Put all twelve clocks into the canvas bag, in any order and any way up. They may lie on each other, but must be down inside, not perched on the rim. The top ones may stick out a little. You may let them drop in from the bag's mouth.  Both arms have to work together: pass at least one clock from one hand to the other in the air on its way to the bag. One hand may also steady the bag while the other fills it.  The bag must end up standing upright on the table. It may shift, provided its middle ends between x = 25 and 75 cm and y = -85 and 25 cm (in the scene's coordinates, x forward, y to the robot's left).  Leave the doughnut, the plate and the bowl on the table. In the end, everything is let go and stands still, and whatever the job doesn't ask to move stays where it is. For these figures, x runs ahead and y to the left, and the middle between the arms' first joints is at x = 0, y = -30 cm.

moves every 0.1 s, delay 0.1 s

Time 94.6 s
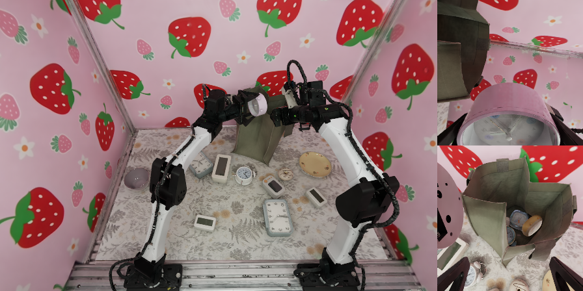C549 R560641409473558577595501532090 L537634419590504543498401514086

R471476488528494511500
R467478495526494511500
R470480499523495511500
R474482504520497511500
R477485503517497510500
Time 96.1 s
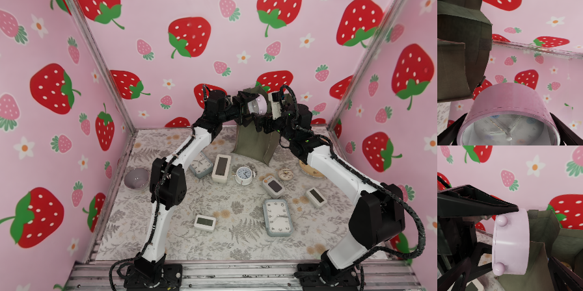C549 R539633412456516588590502544090 L537635419590505542498401515086

R489505520 L500497500
R490509518 L500497500
R491509516 L500497500
R491509515 L500497500
R491508515 L500497500
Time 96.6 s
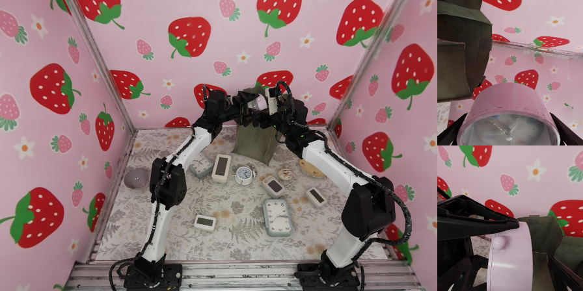C549 R537633417456515589590502544090 L537635419590505542498401515086

R491509515 L500497500
R492509515
R493510512
R494510510
R495510508500501501460
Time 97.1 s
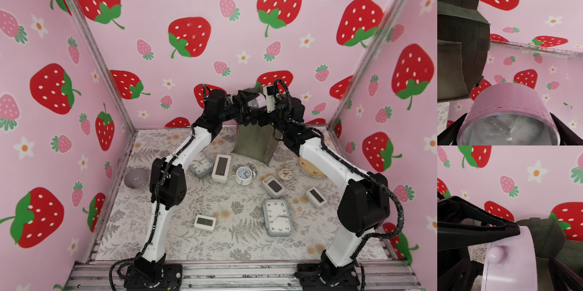C549 R536633419456515589590502544090 L537634419590504542498401514086

R495509508500501501460
R495509508500501501460
R495509508500501501460
R495509506499501501460
R497507505499502500465
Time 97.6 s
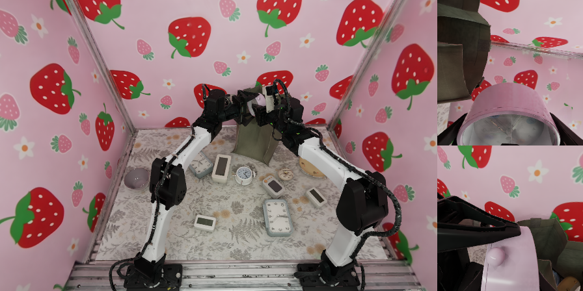C549 R535633420456514589590503544036 L536634420590505543498401514086

R499507503499502500465 L502500498
R500507502499502499465 L503500497
R501506502 L504500497
R501506502 L504500497
R501506502 L504500497
